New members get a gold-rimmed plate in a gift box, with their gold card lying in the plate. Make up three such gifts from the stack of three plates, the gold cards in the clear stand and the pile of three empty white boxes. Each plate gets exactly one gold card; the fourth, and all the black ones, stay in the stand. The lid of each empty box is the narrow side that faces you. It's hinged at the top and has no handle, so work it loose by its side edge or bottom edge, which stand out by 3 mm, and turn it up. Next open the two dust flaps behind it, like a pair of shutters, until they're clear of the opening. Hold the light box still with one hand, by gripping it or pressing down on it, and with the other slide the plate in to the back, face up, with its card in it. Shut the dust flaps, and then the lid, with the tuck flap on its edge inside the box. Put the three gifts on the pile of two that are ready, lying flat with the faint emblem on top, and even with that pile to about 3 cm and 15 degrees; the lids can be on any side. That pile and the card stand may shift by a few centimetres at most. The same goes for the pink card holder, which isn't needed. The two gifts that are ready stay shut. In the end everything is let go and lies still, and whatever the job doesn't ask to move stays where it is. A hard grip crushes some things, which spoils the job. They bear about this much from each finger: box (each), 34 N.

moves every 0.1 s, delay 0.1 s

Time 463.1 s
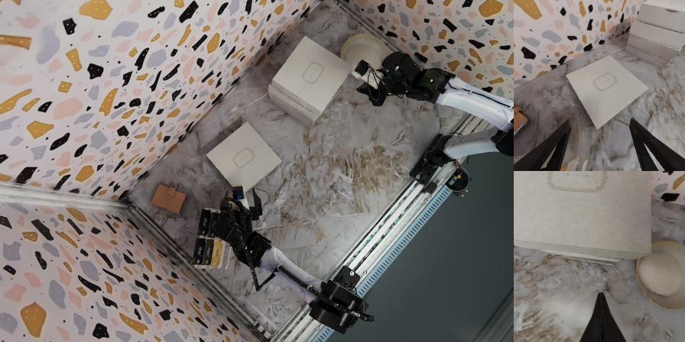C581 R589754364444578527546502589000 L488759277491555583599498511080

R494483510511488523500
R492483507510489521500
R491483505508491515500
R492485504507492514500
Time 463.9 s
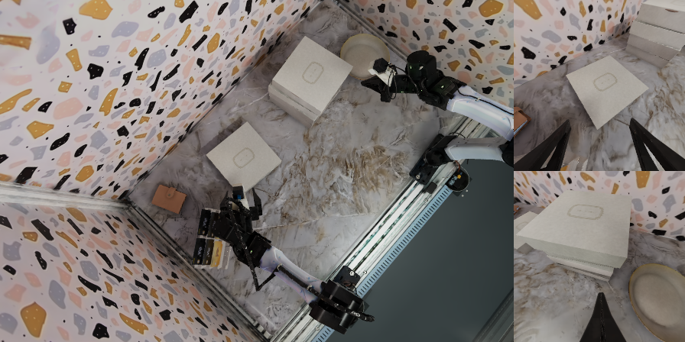C581 R591752368422555528535502594000 L488759277491555583599498511080

R493487500504495508500
R493489499503496505500
R495492499502497503500
R497495499501498502500
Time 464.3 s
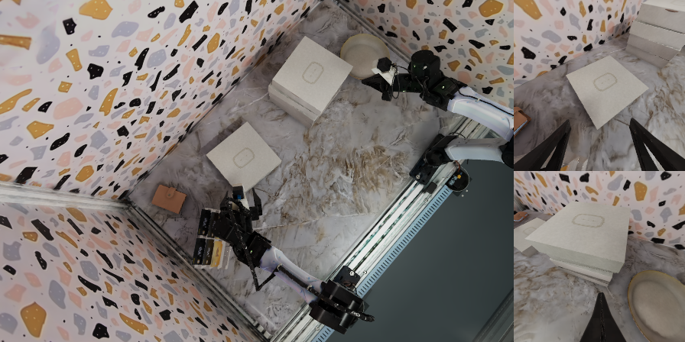C581 R590750369418551527532501595000 L488759277491555583599498511080

R497495499
R497495500
R498496500
R499497500
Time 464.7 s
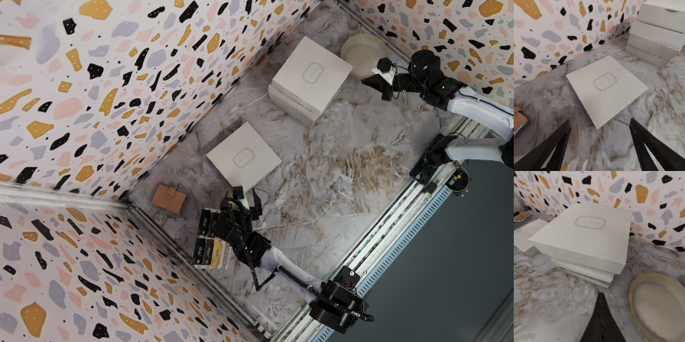C581 R590749368417550526531501595000 L488759277491555583599498511080

R499497501
R499498501
R499498501
R499498501
R499498501
R499498501
R499498501
R499498501
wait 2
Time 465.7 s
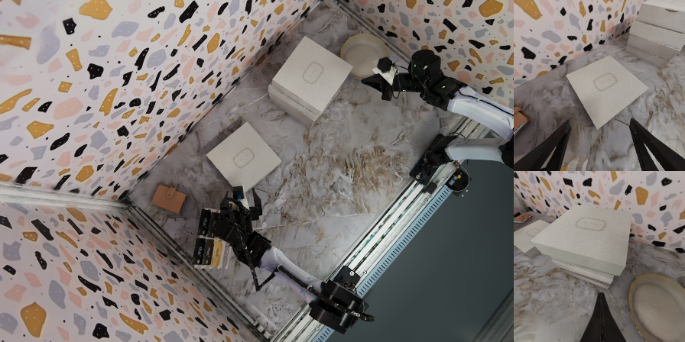C581 R590749368417549526530501595000 L488759277491555583599498511080

hold
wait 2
R492506489500500501540 L501505499495499500500
R484512478500501501540 L502510499490498499500
R478518468500501501540 L503514498486497498500
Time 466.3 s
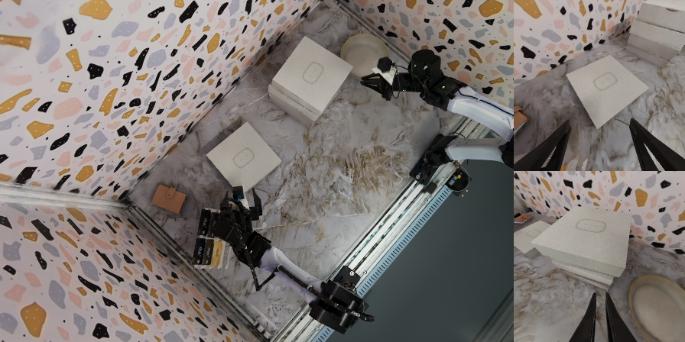C581 R587748366416548526529500596038 L488759277491557582599497513080

R479524466499503501540 L503516498484497498500
R480522471500506501534 L506521498482497497500
R480519474500507502516 L506526497481496496500
R479519476500508502500 L506528495480496495500
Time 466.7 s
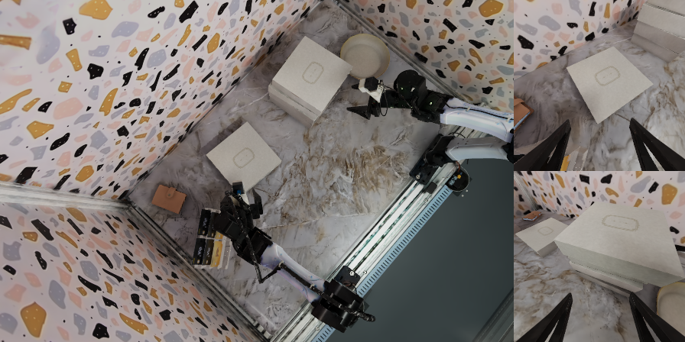C581 R578754352415547523525499597079 L488761277489567574599499516080

R480522477499508502500 L506528494480496495500
R480525477499508501500 L506527494480495495500
R480523476500508501500 L506528494480495496500
R479521477500508502500 L507529494480495495500
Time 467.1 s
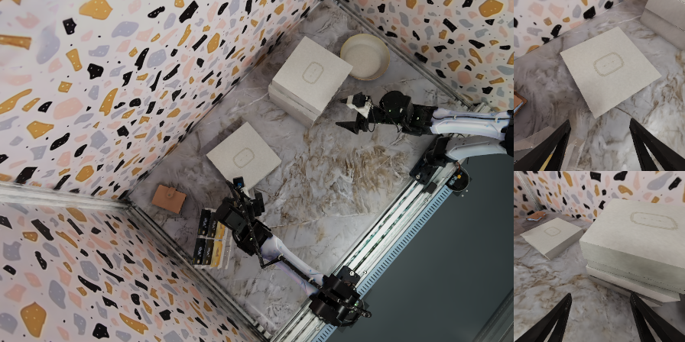C581 R569760342415547523526500597079 L490766277489578562598499519080

R479521477500508503500 L506530493480495495500
R479521478500509503500 L505532494483495495500
R478519478500508503500 L505534494486496496500
R476515479501508504500 L505535495488496497500
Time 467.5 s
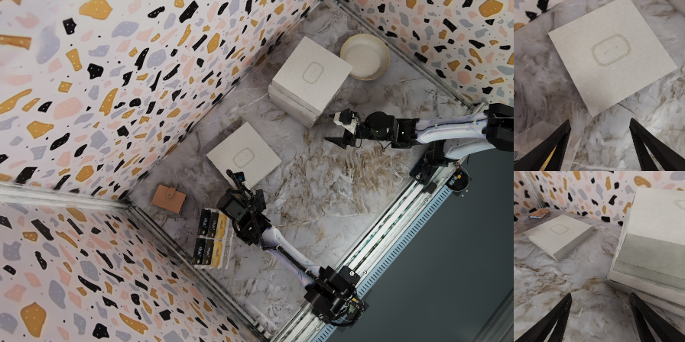C581 R561767330415547523526500596079 L491773277489586550598499522080

R472510480501508505500 L504533497491497498500
R469506480501508506500 L504533498493498498500
R470507479501507506500 L504533499495498498500
R471509480500507505500 L504528498496498498500
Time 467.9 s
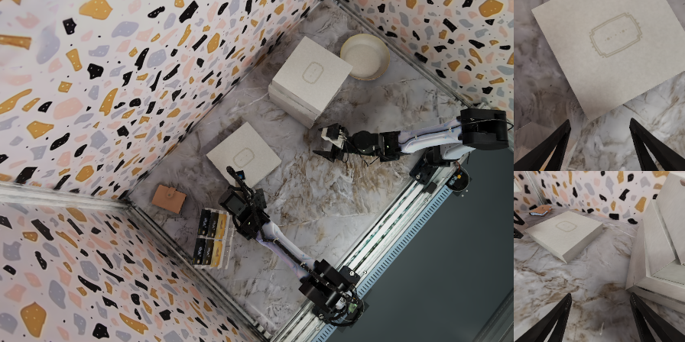C581 R551772321414545525528499596079 L491779277489589545597500524080

R472512480500507504500 L504521498496499499500
R471512479500507504500 L504515498497499499500
R472513478501507504500 L504513499
R472514478501507503500 L505513498497500499500
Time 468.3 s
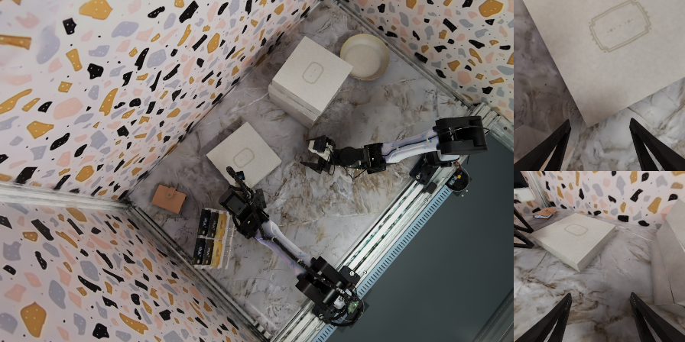C581 R541776312414543526529500596079 L490781277489589545597500524080

R473516479501506503500 L505513497497500498500
R474515482500506502500 L505512497497500498500
R478515485500506502500 L503509498
R482514489501506501500 L502505499
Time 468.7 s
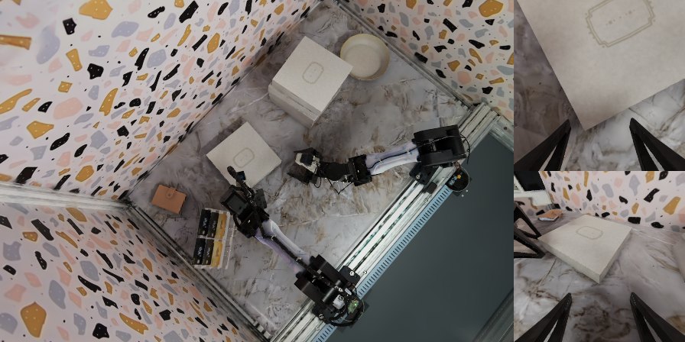C581 R530779303413540527530501595079 L492784276490590543597499524080

R487515492501505500500
R493515496501505499500
R495514503501505498500
R496513507501504498500
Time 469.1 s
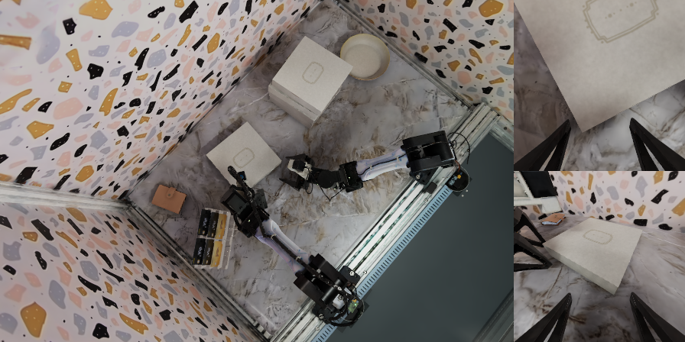C581 R525780300412538528531501595079 L492785276490590542597499524080

R496513509501504497500
R498514510501504497500
R498515511501503496500
R498515513501503496500
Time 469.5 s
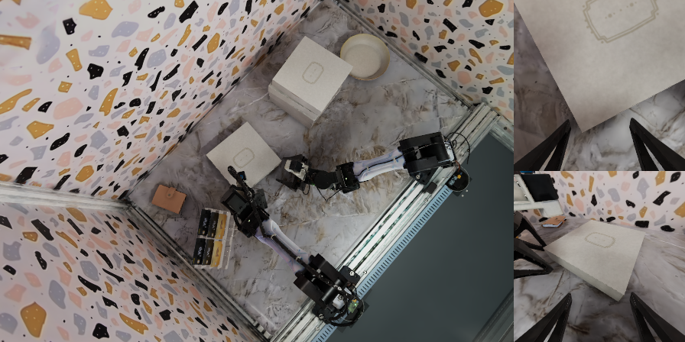C581 R522780300412537529531502595079 L492785276490590542597499524080

R498515514502503496500
R500515511502503496500
R502516508502502495500
R504515506501502495500
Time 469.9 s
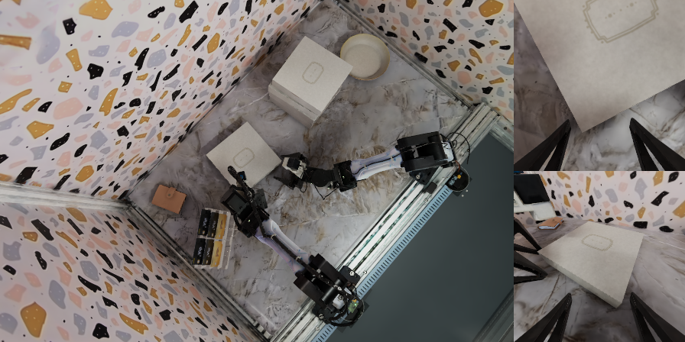C581 R521780301412537530533502594079 L492785276490590542597499524080

R504514506501502496500
R504514506501502496500
R504514506502502496500
R504513506502502496500
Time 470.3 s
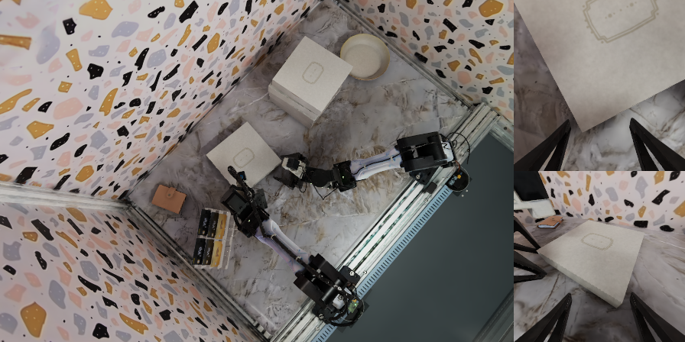C581 R521782302412538530533502594079 L492785276490590542597499524080

R503509506501502497500
R502504505
R502501503
R501500502
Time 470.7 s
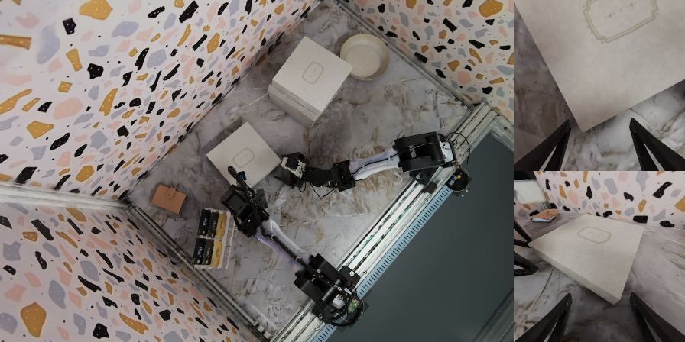C581 R521784303414540531534500594079 L492785276490590542597499524080

hold
hold
hold
hold
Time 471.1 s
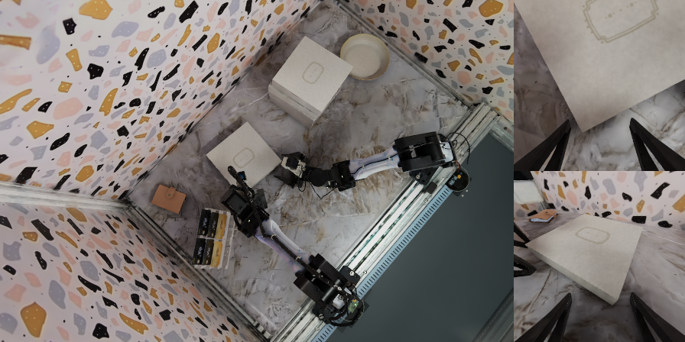C581 R521784303414540532534500594079 L492785276490590542597499524080

R498502503 L498500504
R495504507 L497501509
R489504501 L503500514
R483501493 L509496519
R484499483498495501500 L513491519504502499500
R489499477496491500500 L512489518507503496500
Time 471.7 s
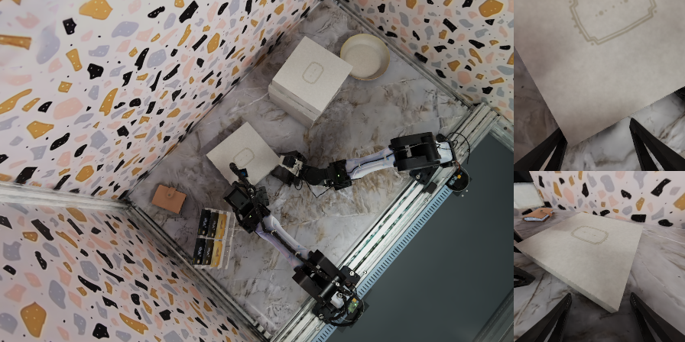C581 R518785305415540533536499593079 L495787280492591541597498523080

R495501481496491499500 L507489513507502497500
R495501481496491500500 L506489512507503497500
R495495481496491500500 L506485512507503497500
R495490481496492500500 L506480512506503497500
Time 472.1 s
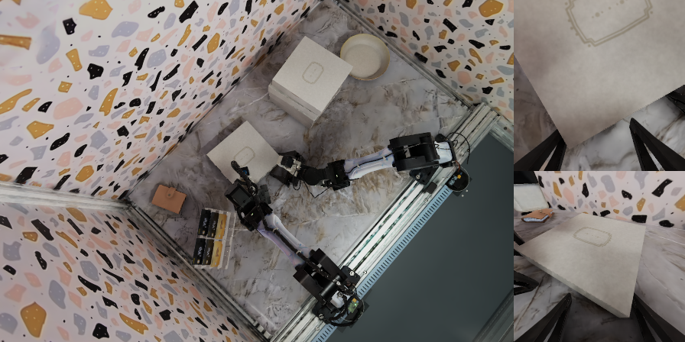C581 R518786305415541533536499593079 L495787280492591542597497524080

R506490482496487501500 L520481509506499497500
R517489484496483502500 L535482507506494497500
R516487484496483502500 L535483506505495498500
R517479485497482505500 L540482505504493499500
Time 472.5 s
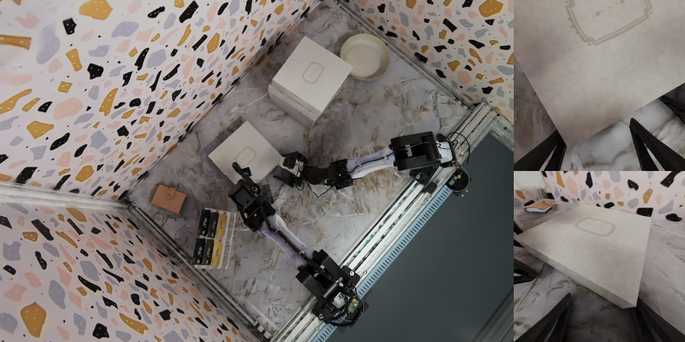C581 R524789305415545527530499595079 L502787279493591541596494529080

R517476484497479507500 L538482506505490500500
R514476482497481507500 L530482505505492501500
R515476482497480507500 L532482505505490501500
R517476482497479508500 L531482506505488502500
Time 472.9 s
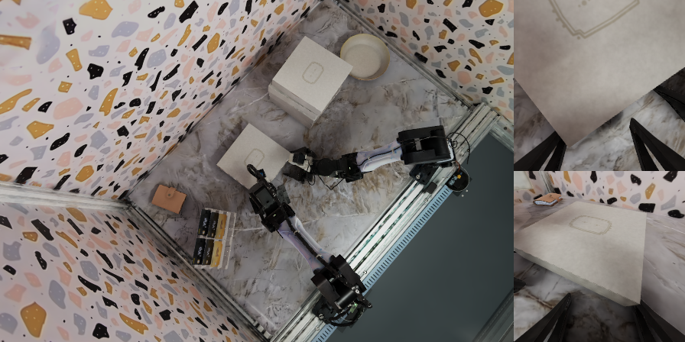C581 R530789307413546519521499598079 L512787278491592539593493537080

R513475480497481508500 L525483506505491502500
R515475481497480508500 L529483506505489502500
R516475481497478508500 L530483506505487502500
R524475482497475509500 L539484504505485502500
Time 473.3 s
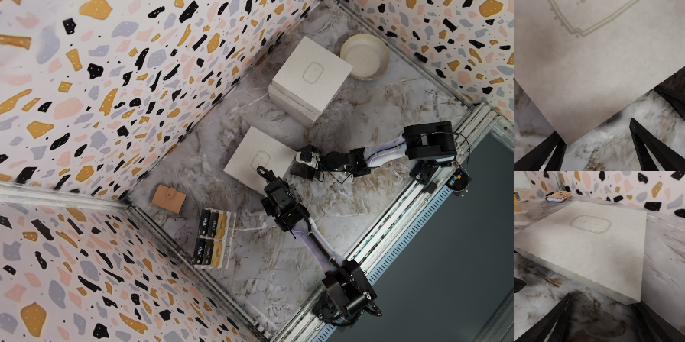C581 R537789307412547509510501599079 L523787277486592536588495547080

R525474482497474509500 L542484505504484501500
R514478480497478509500 L526488506505487502500
R505482477497483509500 L509493506506490502500
R500483488500490509500 L488493496504491506500
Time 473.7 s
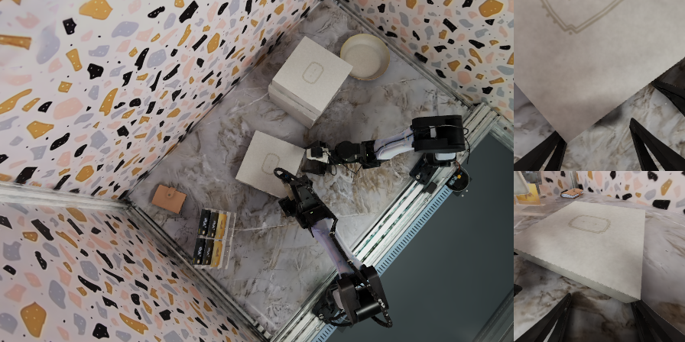C581 R544789309411546498499502600079 L534787276483593533583496556080

R501483502502496508500 L477490489503492510500
R504485509502497507500 L476487485503494509500
R506486514501498506500 L477485482503496508500
R511488509500502502500 L484472493505501501500
